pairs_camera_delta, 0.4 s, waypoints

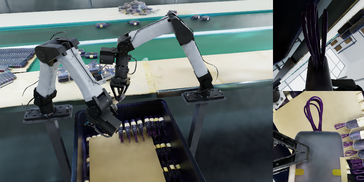R -78 26 998, -9 98 17, 23 -14 96, 60. L -110 58 988, 27 -20 94, -61 -79 1, 25. Camera 697, 0 -80 -60

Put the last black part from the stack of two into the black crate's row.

R: position x=+0 y=-2 z=-1 rotation rx=+0.2 ry=-0.1 rz=+0.2 grip=+24 | L: position x=+1 y=+1 z=+0 rotation rx=-0.2 ry=+0.2 rz=-0.1 grip=-11
